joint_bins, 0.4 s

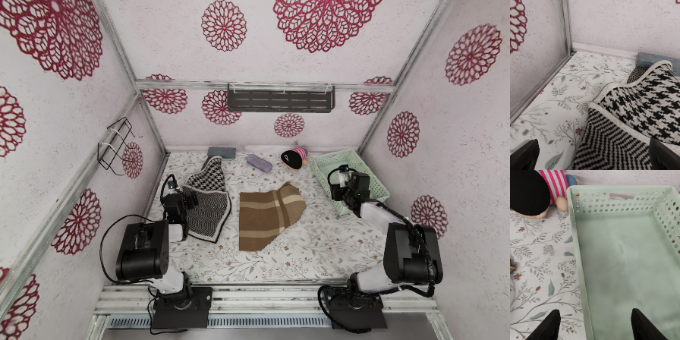R joints -5 87 46 2 -3 -11, 418 -328 130, 78 -1 -62, 8 -99 13, 62. L joints 7 90 23 46 -8 -5, 389 379 114, 91 25 -34, 28 -96 3, 93. Camera -131 63 902, 64 -1 -77, 0 -100 2

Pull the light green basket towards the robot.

128 149 167 83 124 113 140 128 128 128 128 128 128 255
